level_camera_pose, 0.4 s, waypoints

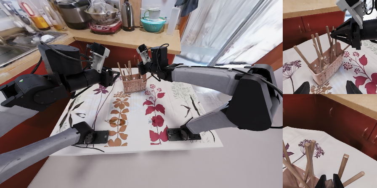R -9 319 464, -59 36 72, 76 -5 65, 11. L -127 257 311, 49 39 78, 85 0 -53, 52. Camera 563, 2 82 58, 100 -3 0
R498580366441536572576495565011 L468564328549539578585500447052

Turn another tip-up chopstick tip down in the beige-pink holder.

R503576358439541568572495569026
